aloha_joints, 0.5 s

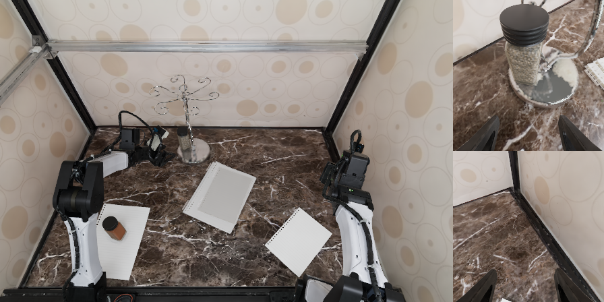R joints -17 67 54 -24 10 7, 333 -441 222, 70 -39 -60, -49 -87 0, 65. L joints -4 127 86 -2 36 25, 550 170 70, 55 -62 -56, -72 -69 5, 68. Camera -124 -57 886, 64 -2 -77, -1 -100 1
[-0.068, 2.217, 1.500, -0.033, 0.621, 0.437, 0.71, -0.303, 1.161, 0.942, -0.421, 0.171, 0.115, 0.68]

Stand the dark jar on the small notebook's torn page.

[-0.079, 2.247, 1.535, 0.032, 0.608, 0.416, 0.71, -0.303, 1.161, 0.942, -0.421, 0.171, 0.115, 0.68]
